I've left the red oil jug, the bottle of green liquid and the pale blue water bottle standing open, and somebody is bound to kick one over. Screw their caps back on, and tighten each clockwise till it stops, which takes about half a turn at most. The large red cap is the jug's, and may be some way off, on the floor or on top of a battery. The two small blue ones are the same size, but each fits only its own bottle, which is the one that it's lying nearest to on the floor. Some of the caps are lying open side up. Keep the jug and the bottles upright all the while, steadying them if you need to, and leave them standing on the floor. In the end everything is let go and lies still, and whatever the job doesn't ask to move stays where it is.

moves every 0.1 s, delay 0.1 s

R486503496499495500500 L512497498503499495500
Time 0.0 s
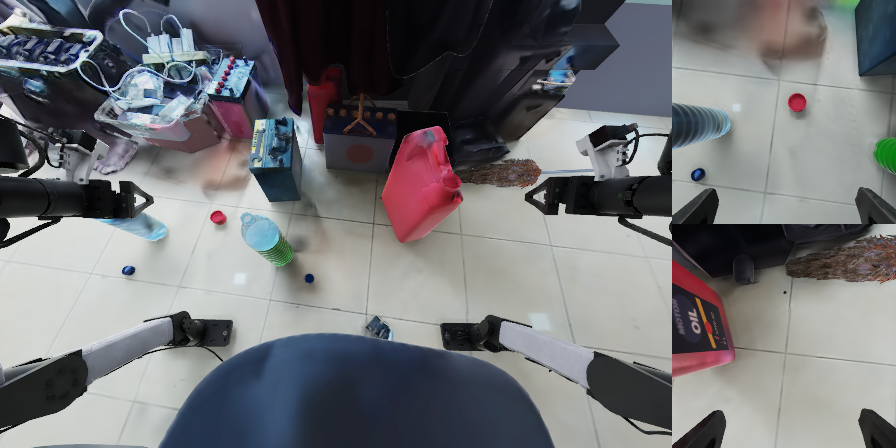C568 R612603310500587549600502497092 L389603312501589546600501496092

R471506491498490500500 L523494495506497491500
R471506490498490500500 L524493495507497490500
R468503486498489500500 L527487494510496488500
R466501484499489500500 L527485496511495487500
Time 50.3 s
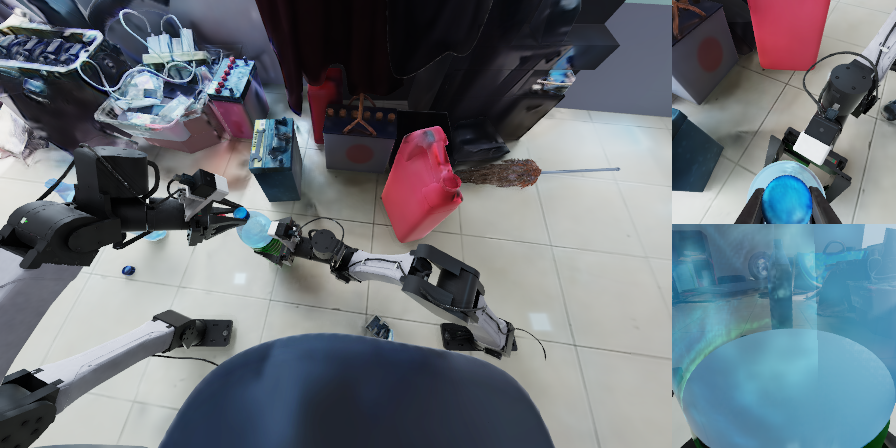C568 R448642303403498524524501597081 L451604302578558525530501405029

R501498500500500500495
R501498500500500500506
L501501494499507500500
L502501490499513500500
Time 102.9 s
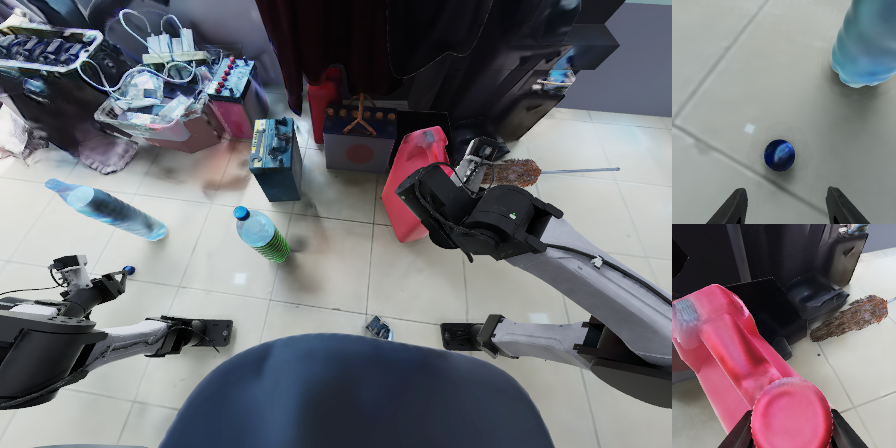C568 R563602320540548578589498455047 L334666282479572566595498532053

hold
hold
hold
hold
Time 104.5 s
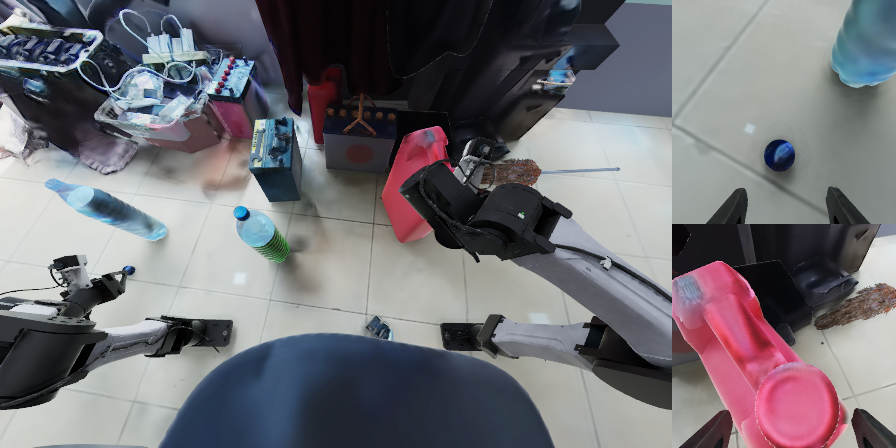C568 R561604319533554578593496463083 L334666282479572566595498532053

R492487506506476501500
R491485506506474503500
R490487507505473503500
R488490505505472503500
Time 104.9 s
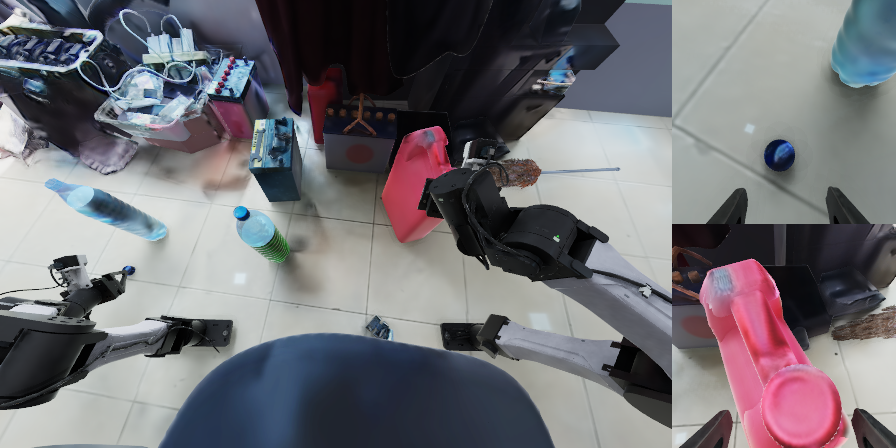C568 R561603319515553583599496485083 L334666282479572566595498532053

R488493504505471503500
R487493502505470504500
R487492501505469504500
R486489501505469505500
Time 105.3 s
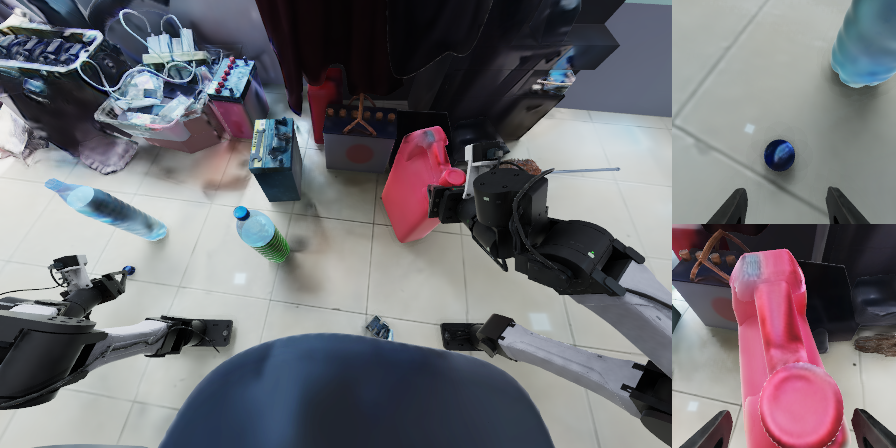C568 R562604318493555583599497511083 L334666282479572566595498532053

R485490499506468505500
R485489499506467505500
R485489497506467505500
R487488498507466505500
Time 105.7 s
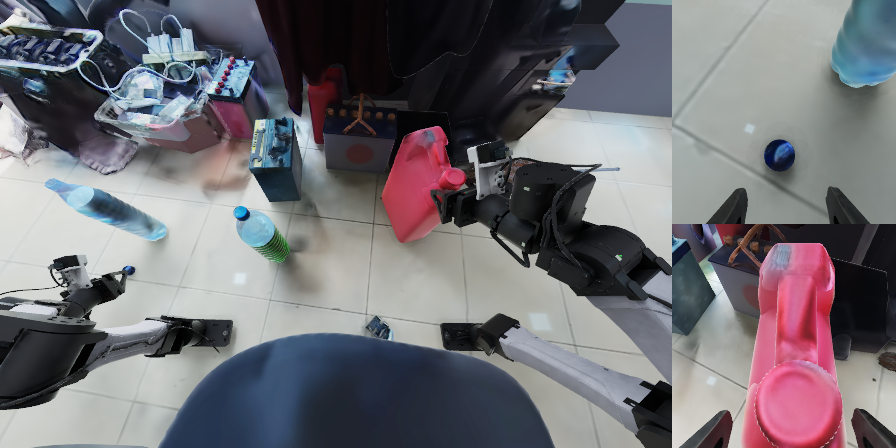C568 R563604318471557577594500535083 L334666282479572566595498532053

R489488499507466505500
R488488498507473504500
R488489499507477504495
R489490501506480503495
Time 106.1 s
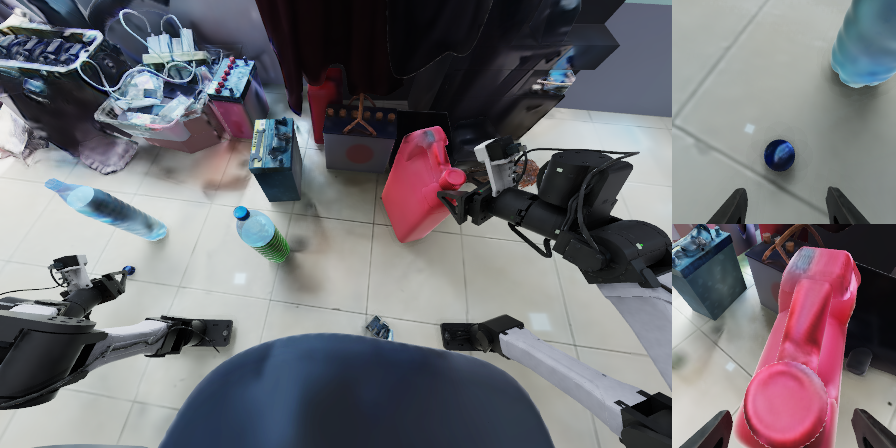C568 R563604318452555569583502556081 L334666282479572566595498532053

R495491504505481503490
R498490506505482503490
R496487504506485503492
R493486501506488503500
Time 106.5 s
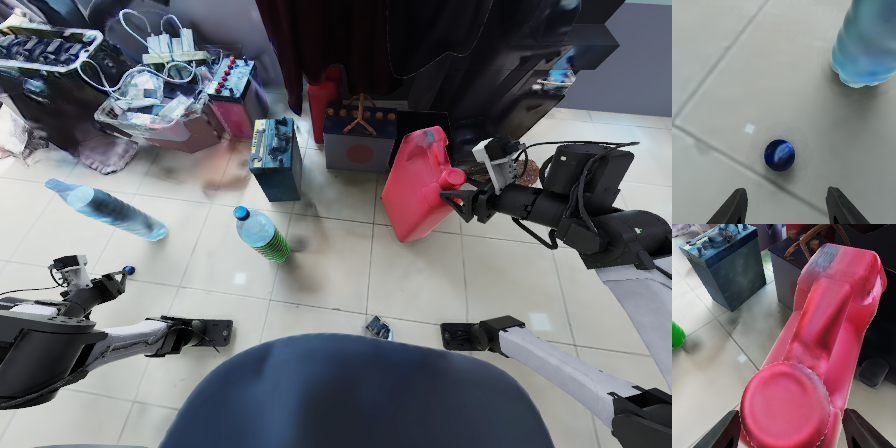C568 R564605320443555561575503566068 L334666282479572566595498532053

R492486499506492503500
R494487501505494503500
R496487502505496503500
R497488503505497503500
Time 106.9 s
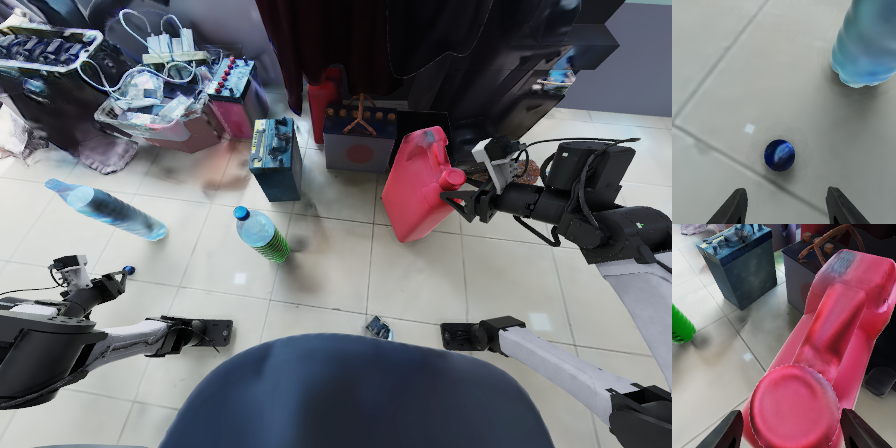C568 R562604319439554559571503570067 L334666282479572566595498532053

R498489503505498502500
R499491503504499502500
R499492504504500501500
R500493504503500501500
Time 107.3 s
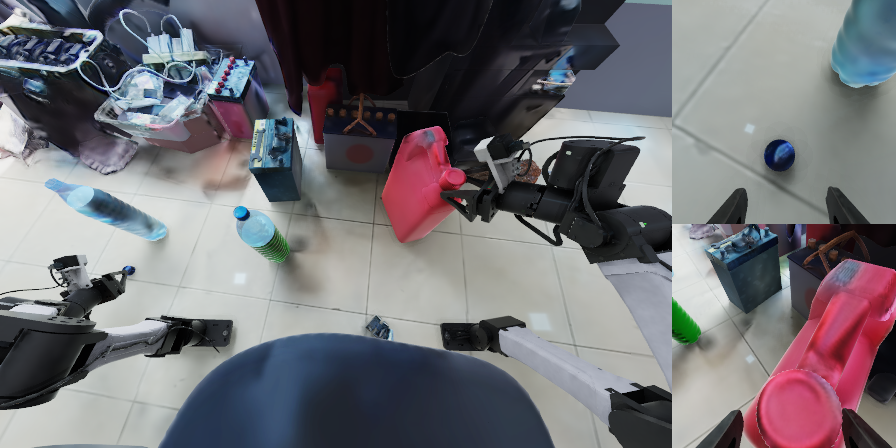C568 R562603319437552558570503572067 L334666282479572566595498532053

R500496503
R500498502
hold
hold
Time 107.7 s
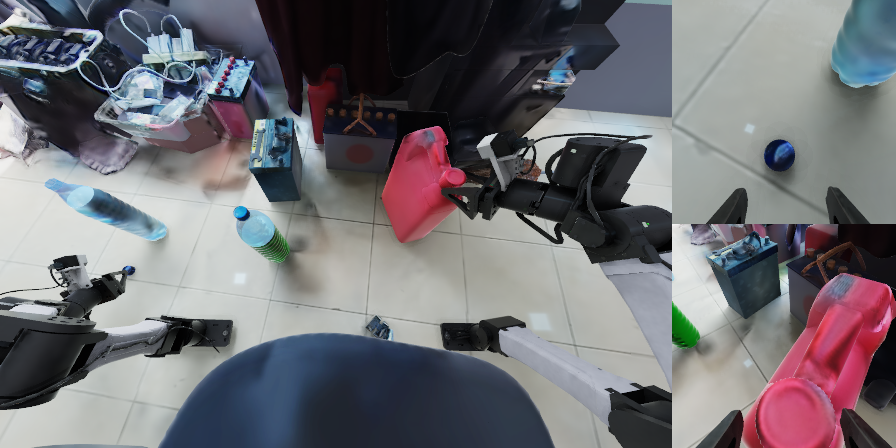C568 R562601320437550559569502572067 L334666282479572566595498532053

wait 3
R500501501
R499501503
R499501503500501500495
R499500502500501500495
R499499501501501500495
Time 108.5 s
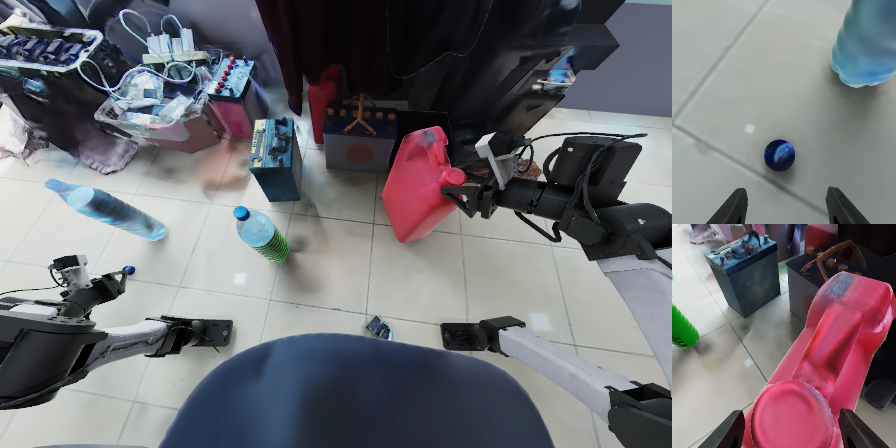C568 R562602321437550559569502572063 L334666282479572566595498532053

R499499500500501500495
R500500500500501499495
R500500500500501499495
R500500500500501499495
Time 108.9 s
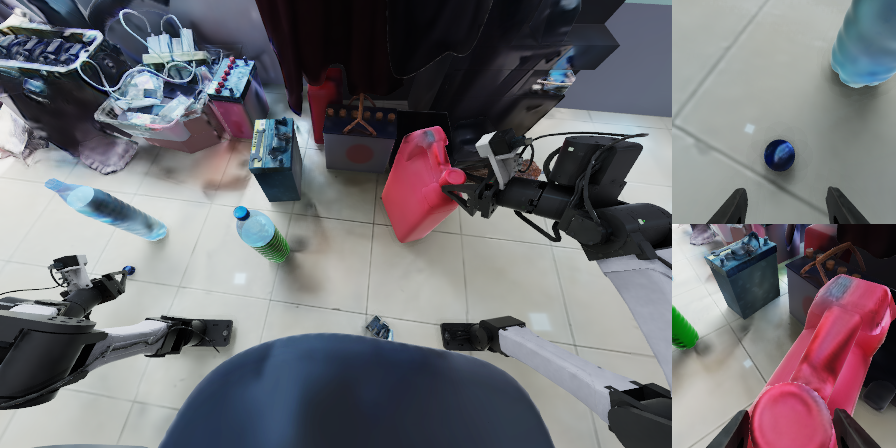C568 R562602321437550559569502572056 L334666282479572566595498532053

R501500500500501500495
R501500500500501500495
R501500500500501500495
R501500500500501500495
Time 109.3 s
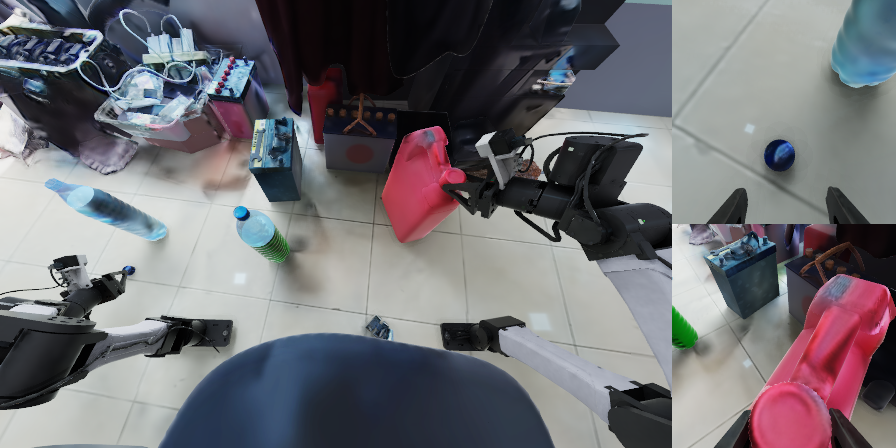C568 R562602321437550559569502572049 L334666282479572566595498532053

R501500500500501500495
R502500500500501500495
R501500500500501500495
R501500500500501500495
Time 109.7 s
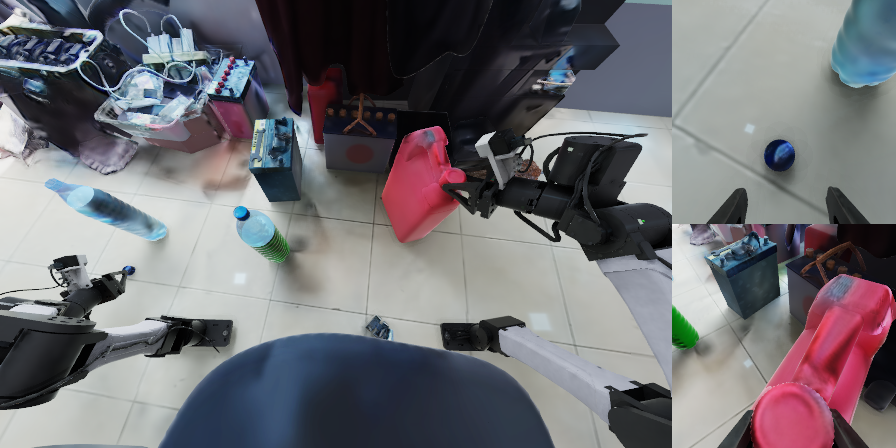C568 R562602321437550559570502572047 L334666282479572566595498532053

R506499505500509500509
R511498509500517499500
R514499510501524499500
R516499510502528499500
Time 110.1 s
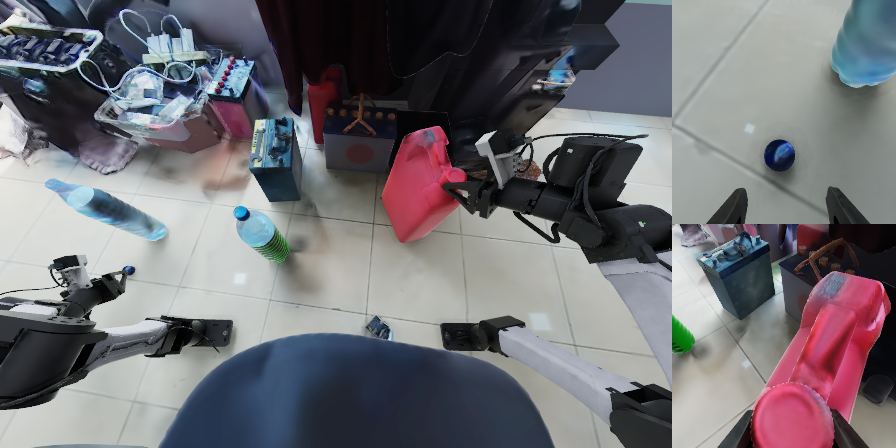C568 R562602321443552564576503565048 L334666282479572566595498532053

R516499508503531500500
R516499507502533500500
R516499506502534500500
R517500505502535500500
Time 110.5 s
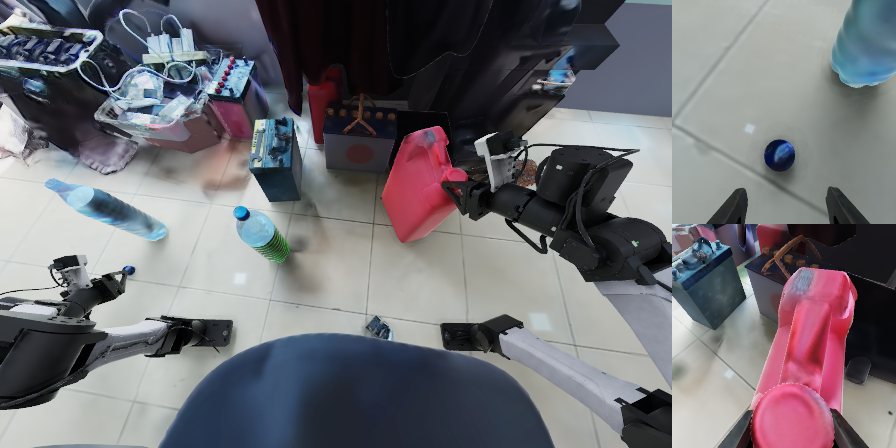C568 R563602321462553576590502544048 L334666282479572566595498532053

R515500503503536500500
R513500502503536500500
R513500503503528499500
R512500505502524499500
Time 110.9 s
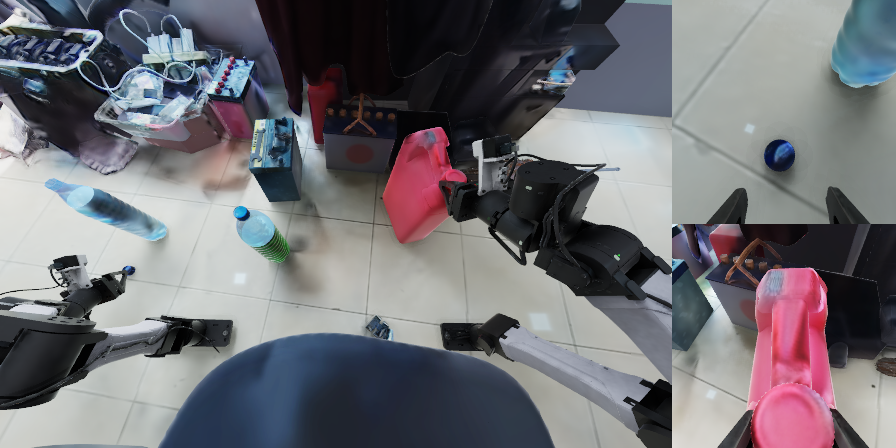C568 R562602320483551584598501519048 L334666282479572566595498532053

R509500505501521499500
R505500504500521499500
R505500504501521498500
R507500503501518498500
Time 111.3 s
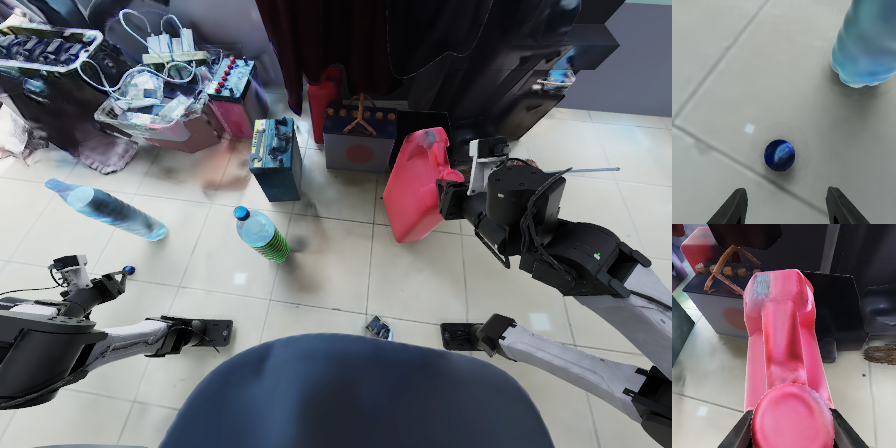C568 R560602320496551586600501505048 L334666282479572566595498532053

R510500503501513498500
R512500502501510498500
R511500502500507498500
R510500502500507497500
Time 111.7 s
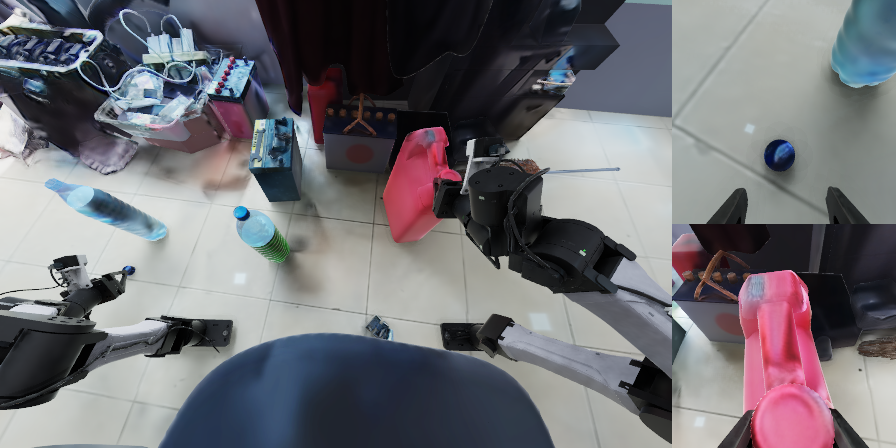C568 R560602320500550586600502499048 L334666282479572566595498532053

R510500502500506497500
R509500502500505497500
R508500501501504497500
R506501501500502497500
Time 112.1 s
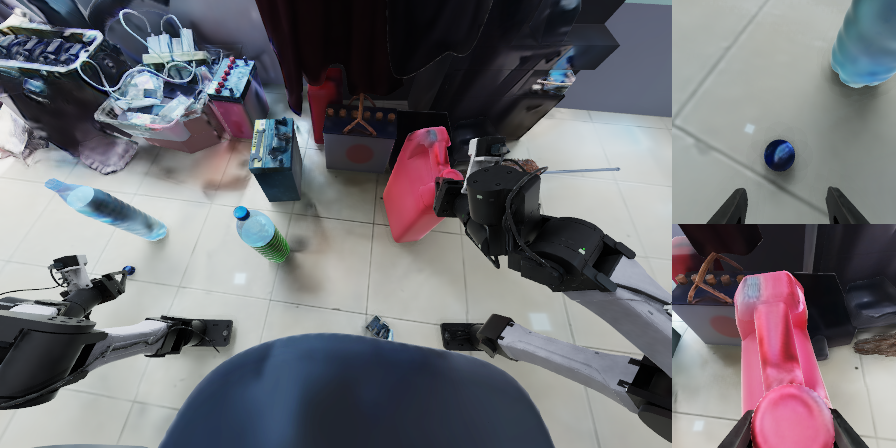C568 R561601321504550586600501495048 L334666282479572566595498532053

R504501501
R502501501
hold
hold
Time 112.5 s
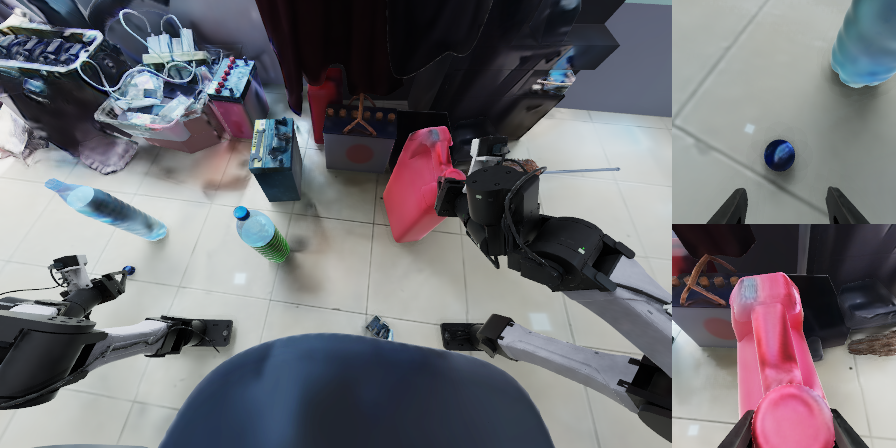C568 R562601321506550586600500493048 L334666282479572566595498532053

hold
hold
hold
R498501500
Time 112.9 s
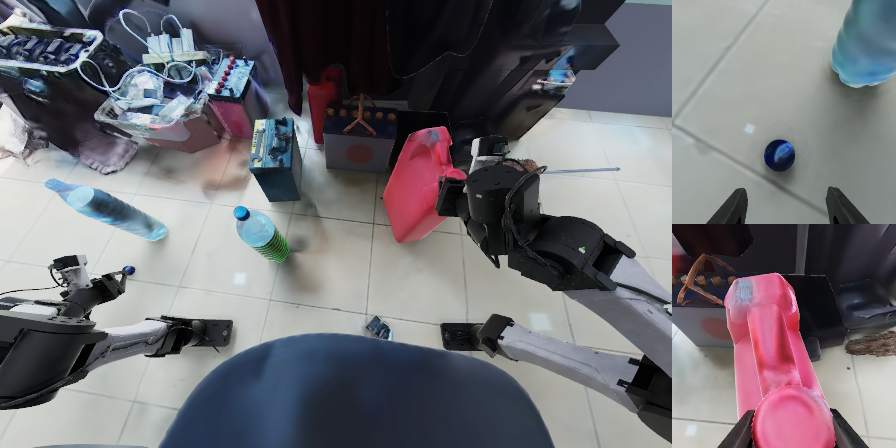C568 R563601321507550586600499493047 L334666282479572566595498532053

R497501500
R496501500
R496501499
R502501498500505501500
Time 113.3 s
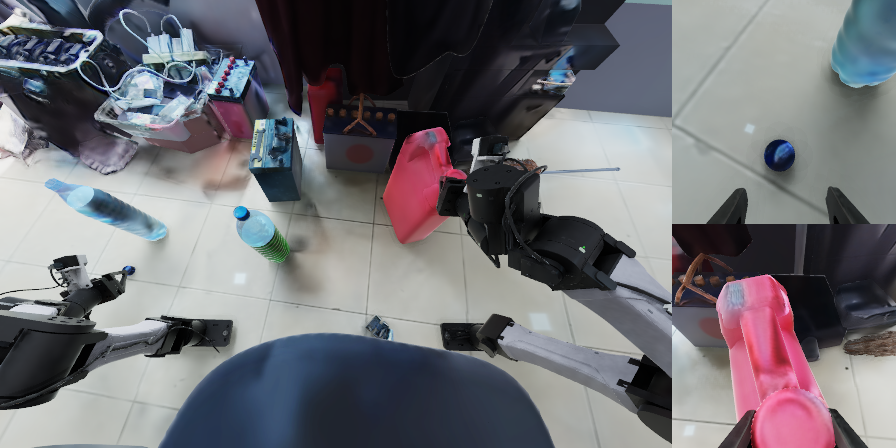C568 R563601321508550586600498492047 L334666282479572566595498532053

R506501497500511501500
R509501496500514501500
R507501497500516501500
R504501497501517501500
R501501498501518501500
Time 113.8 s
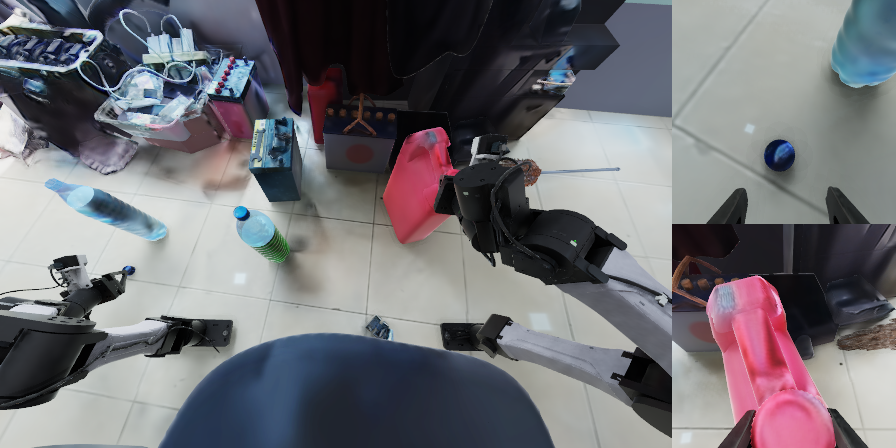C568 R563601321517551584598498482047 L334666282479572566595498532053

R500500498501518500500
R503500498502515500500
R506500496502511500500
R509500495502507500500
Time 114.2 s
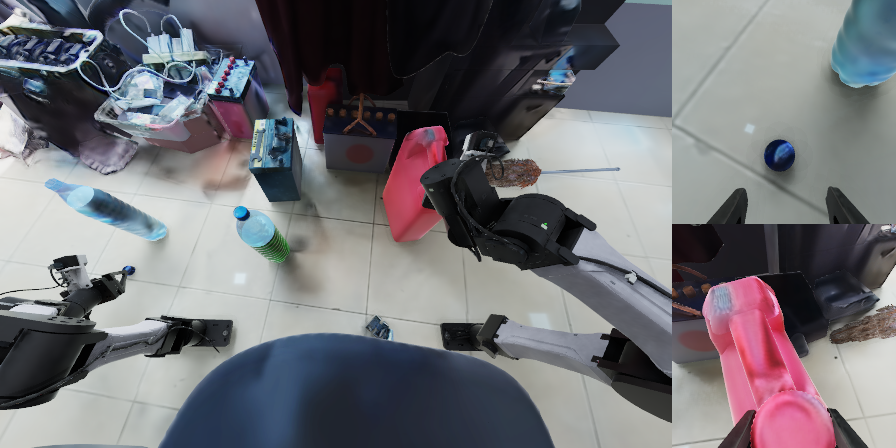C568 R561601322526551582596499471047 L334666282479572566595498532053

R508500496501506500500
R508500496501505499500
R507500496501504499500
R507500496501503499500
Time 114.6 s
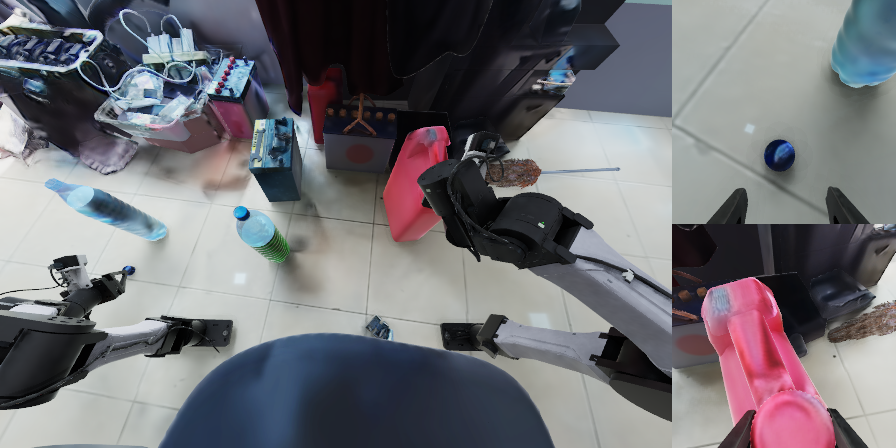C568 R562601322528550582595500468047 L334666282479572566595498532053

R505500496
R504501496
R503501497
R503501498
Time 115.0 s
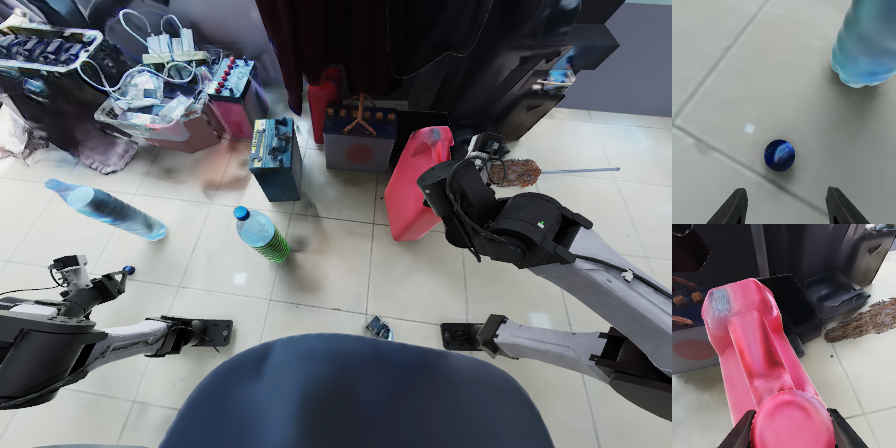C568 R563601322529550582594501466047 L334666282479572566595498532053

R502501498
R501501498
R501501498
R502501498
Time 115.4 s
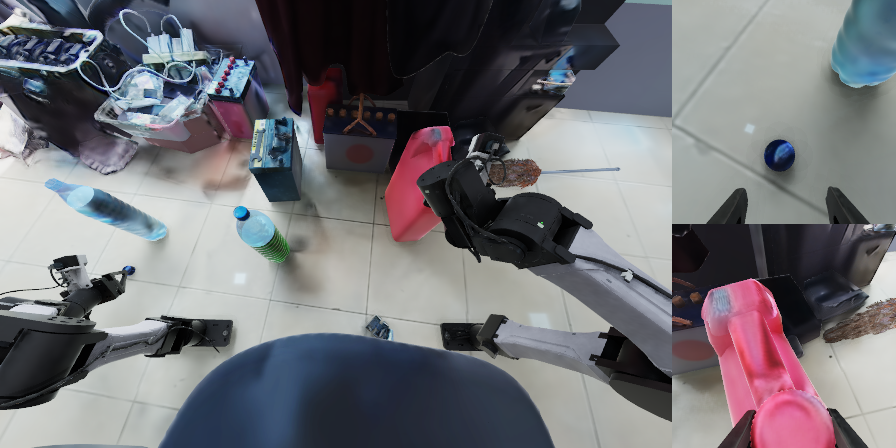C568 R563601321530549582594500465047 L334666282479572566595498532053

R501501498
hold
hold
hold
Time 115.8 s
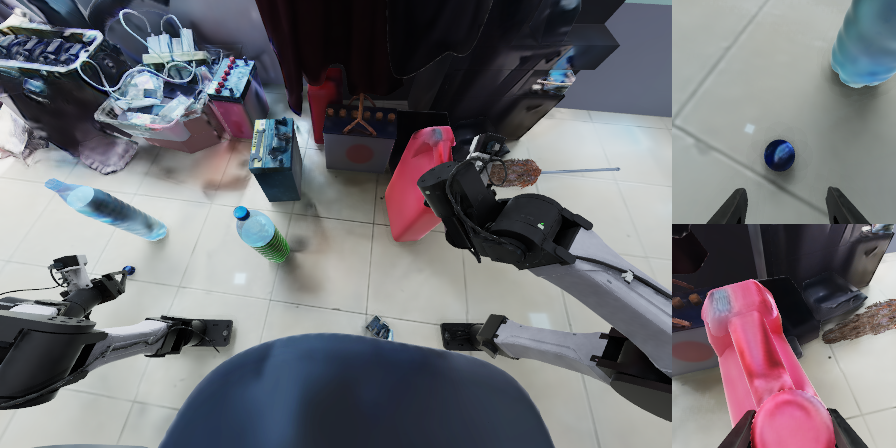C568 R563601321530549582594501465047 L334666282479572566595498532053

R500500500499499499505
R499500500
R499500500499499499521
R499500500499499499521
R499500500499500500512
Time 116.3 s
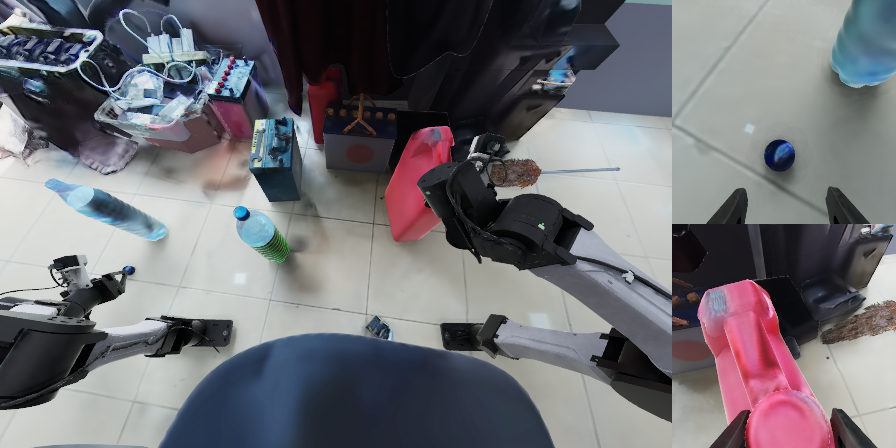C568 R564601321531549581594498466067 L334666282479572566595498532053

R498500501
R497499501
R497499502
R498494497 L491508509
R498489492 L482515518
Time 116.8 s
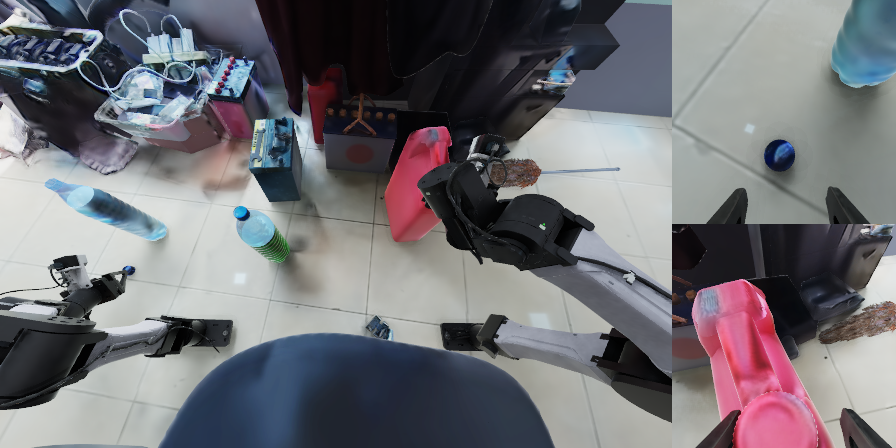C568 R564601321531549581594497466067 L334666282479572566595498531053

R498490493 L481513516
R496487488 L482511513500498503500
R495486484 L484508508500497505500
R495485484 L488510507500497504500
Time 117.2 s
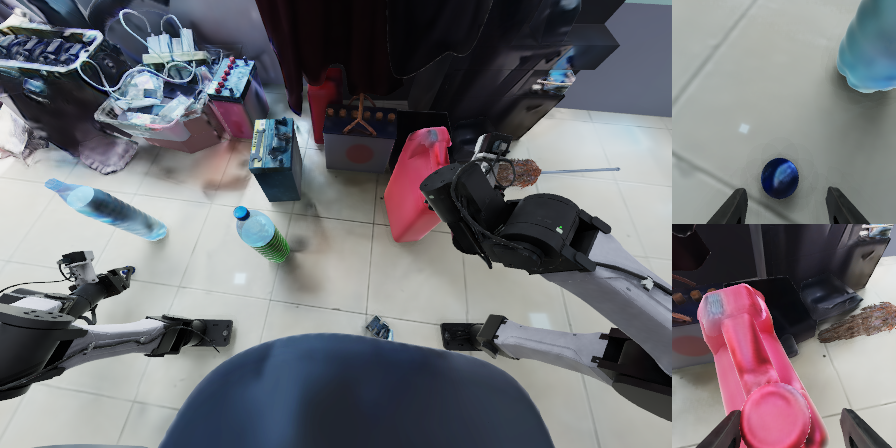C568 R563596316529550582594498467067 L331671287481572567595497530053

R494490485 L494512504499498502500
R493497489 L497512500
R490500491 L501512499
R491500492 L503513498
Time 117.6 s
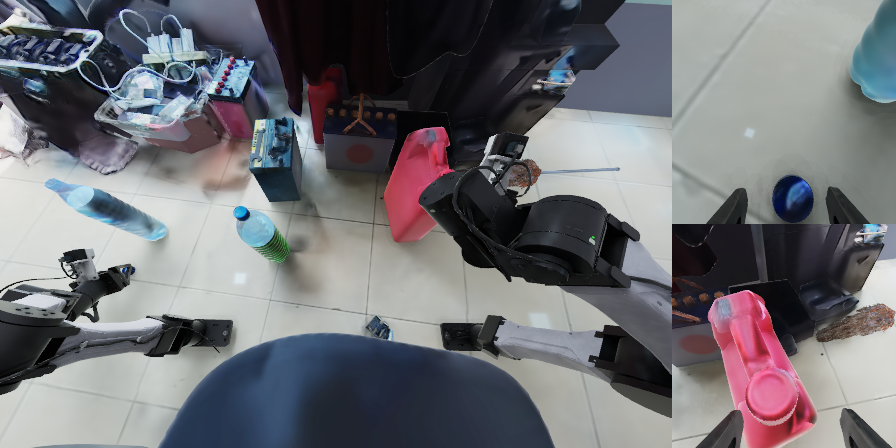C568 R561592312530549582594498467067 L329673289480571567595499530053

R492500494 L503512498
R493499494 L503512498
R492500495 L503511498
R491500495 L504512498
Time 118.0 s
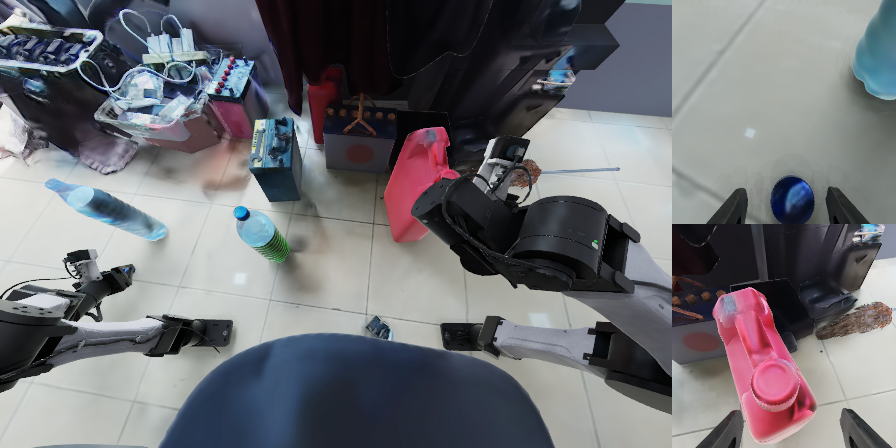C568 R560590309530549582594498466067 L330675289479571567595499530053

R492501497 L503510498
R493503499 L503509498
R495503501 L503508498
R494503502 L503508497
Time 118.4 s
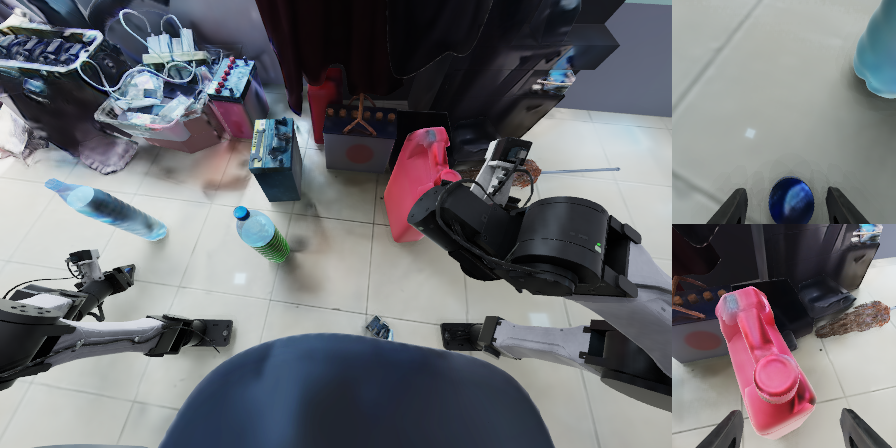C568 R560589308531549581594498466067 L330675289479571567595500530053

R493503502 L503508497498498499500
R493504502 L503508497498498499500
R494504502 L503507497
R496502501 L501504499
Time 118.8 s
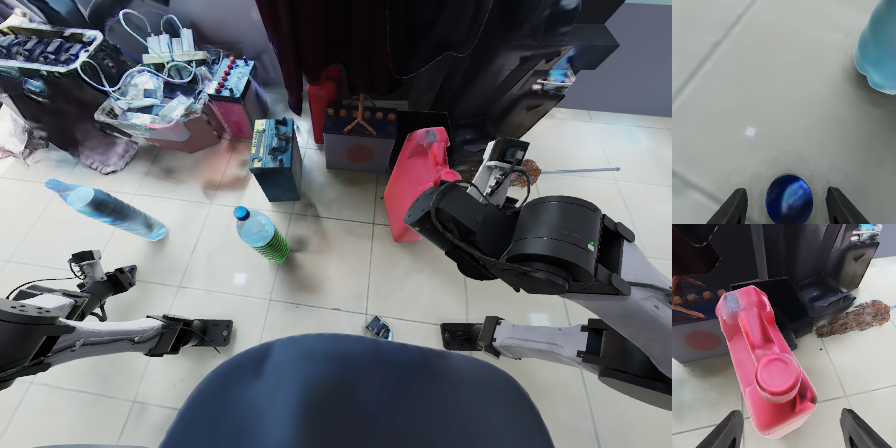C568 R559590308531549581594498465067 L331677289479572566595499531053

R498501501
hold
hold
hold
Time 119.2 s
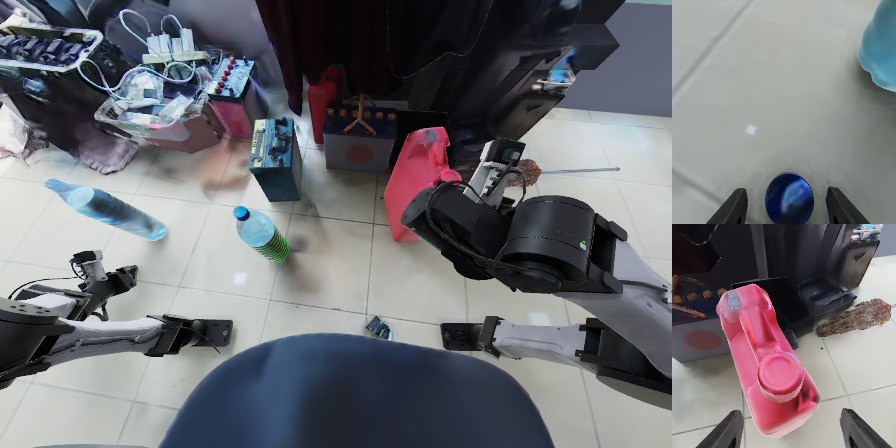C568 R558590308531550581594498465067 L330677288478572566595500532053

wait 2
L501501501
L501501501500500499495
L501501501500500499495
L500500501500500500493
L500500501500500500493
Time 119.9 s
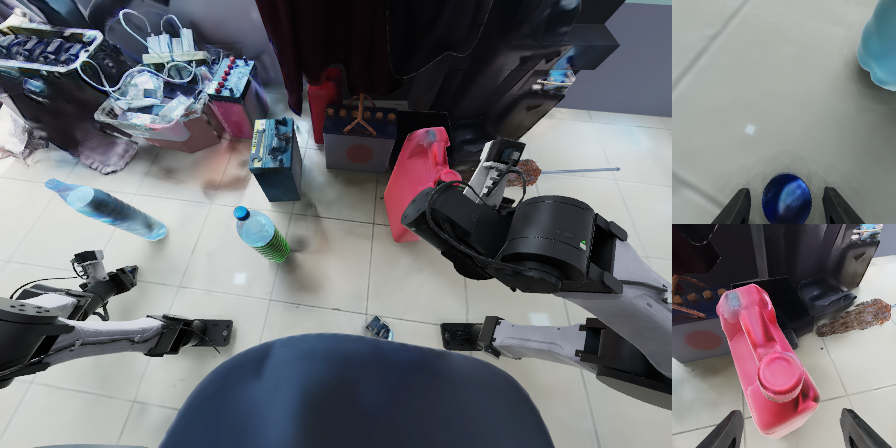C568 R558590308531550581594498465067 L331678289479572566595499532047

L499500500500500500493
L499500500500500500493
L499500500500500500493
L499499500500500500493
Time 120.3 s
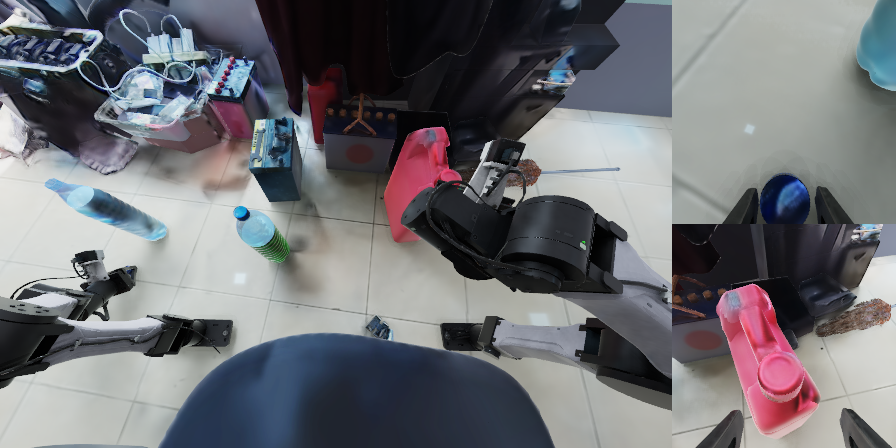C568 R558590308531550581594498465067 L331678289479572566595499532037

L499499500500500501493
L499499500500500501493
L499499500500500500493
L499499500501500500493
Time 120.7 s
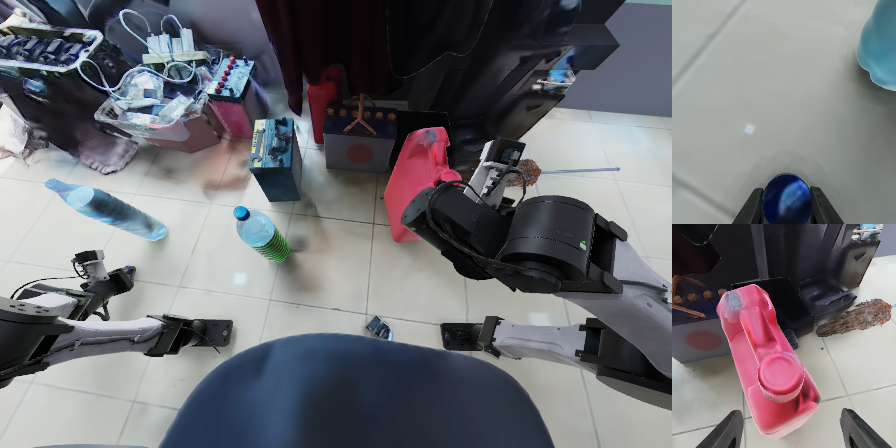C568 R558590308531549581594498465067 L331678289479572566595499532030

L499499500501500501495
L499499500500500501506
L502486499500497499500
L505474496499494497500
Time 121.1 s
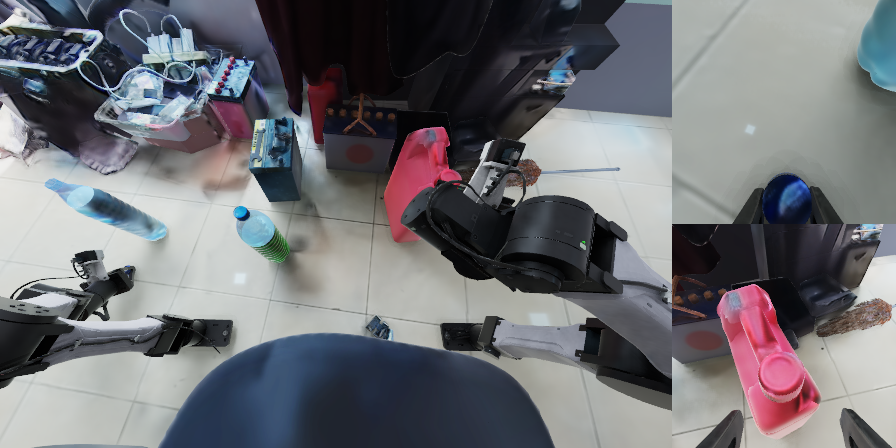C568 R558590308531549581594499465067 L331678289479572566595499532030

L504455494499488495500
L503441493498485493500
L503435494497481491500
L506437493496479488500
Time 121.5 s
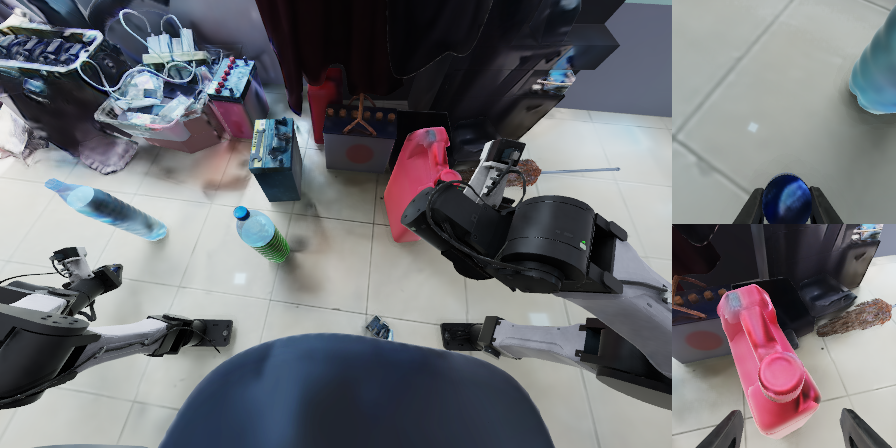C568 R558590308531549581594499465067 L329661288471572563590499543030

L513442493495477486500
L515444492494476485500
L517444494493475487500
L518442495493474489500
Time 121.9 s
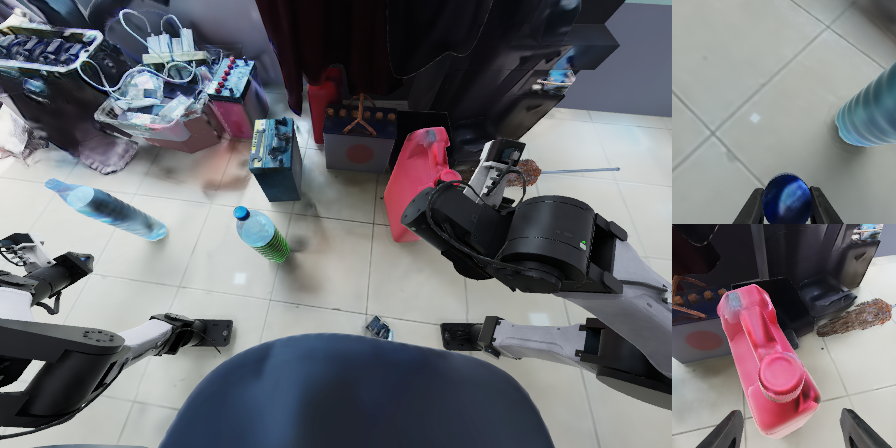C568 R558590308531549581594499465067 L330640290466576555580494559030

L520442497494474492500
L520442498494473494500
L520444501494473496500
L520444503494473498500
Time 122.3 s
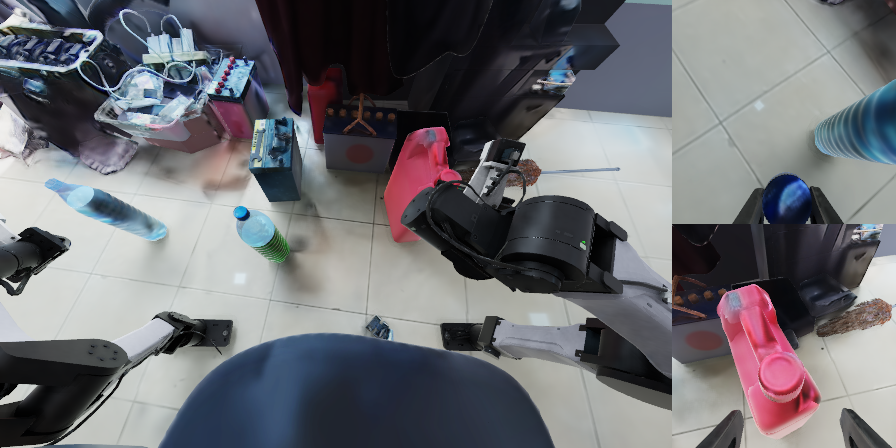C568 R558590308531549581594499465067 L337617297458579545567493574030

L520450507494473500500
L519456509494472501500
L520461516495472504500
L520462521495472506500
